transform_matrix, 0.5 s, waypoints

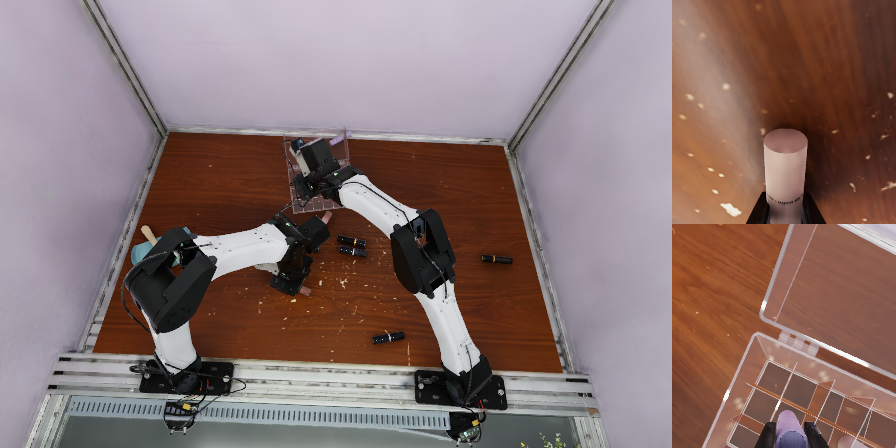R 500 77 91, 55 41 -72, 59 -81 0, 15. L 227 87 13, -2 1 -100, 92 -38 -2, 18. Camera -107 -17 898, 51 0 -86, 4 -100 2
right matrix: 0.586 0.592 0.554 0.500 0.427 -0.806 0.410 0.077 0.689 -0.004 -0.725 0.091; gripper: 0.015
left matrix: 0.382 0.924 -0.017 0.227 0.924 -0.382 0.006 0.087 -0.001 -0.018 -1.000 0.013; gripper: 0.018

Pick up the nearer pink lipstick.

right matrix: 0.589 0.590 0.553 0.500 0.423 -0.808 0.410 0.077 0.689 -0.007 -0.725 0.073; gripper: 0.011
left matrix: 0.388 0.922 -0.012 0.228 0.922 -0.388 0.008 0.088 0.003 -0.014 -1.000 0.013; gripper: 0.013
